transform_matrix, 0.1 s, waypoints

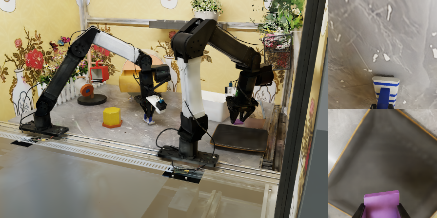R 211 -430 93, 19 15 -97, 61 -80 -1, 35. L 255 -49 46, 9 -3 -100, -84 53 -9, 11. Camera -887 -568 528, 87 34 -34, 37 -93 0
right matrix: 0.774 0.605 0.186 0.211 0.587 -0.796 0.150 -0.430 0.239 -0.007 -0.971 0.093; gripper: 0.035
left matrix: -0.532 -0.841 0.095 0.255 -0.846 0.532 -0.026 -0.049 -0.028 -0.094 -0.995 0.046; gripper: 0.011

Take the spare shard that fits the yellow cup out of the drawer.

right matrix: 0.775 0.606 0.183 0.212 0.586 -0.796 0.153 -0.431 0.238 -0.011 -0.971 0.094; gripper: 0.028
left matrix: -0.520 -0.846 0.115 0.257 -0.854 0.517 -0.061 -0.058 -0.008 -0.130 -0.992 0.036; gripper: 0.025
